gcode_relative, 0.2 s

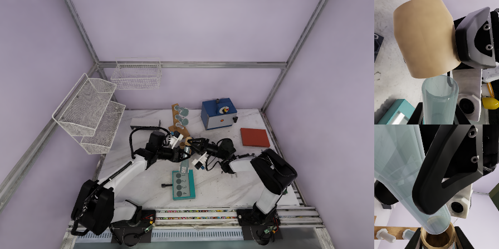R 306 31 204, 30 95 10, -21 -4 98, 36. L 248 48 176, 11 -90 -43, -53 -42 74, 28. Camera -120 54 882, 63 -1 -78, -1 -100 1

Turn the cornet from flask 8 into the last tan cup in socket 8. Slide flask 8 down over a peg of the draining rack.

T1 G91 G1 X-4.8 Y0.6 Z-1.5 A0.0 B0.0 C0.0 S24.0
T2 G91 G1 X0.1 Y-1.0 Z-2.0 A0.0 B0.0 C0.0 S14.6
